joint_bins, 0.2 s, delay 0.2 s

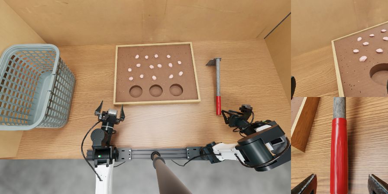R joints -66 93 36 -33 -58 -61, 216 -393 62, 77 33 -54, 10 -90 -41, 52. L joints 2 1 0 -3 10 19, 242 229 179, 99 -13 -8, -15 -95 -29, 94. Camera 33 38 893, 33 3 -94, -2 -100 -4

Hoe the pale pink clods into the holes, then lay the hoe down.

146 133 115 176 130 164 139 128 128 128 128 128 128 255
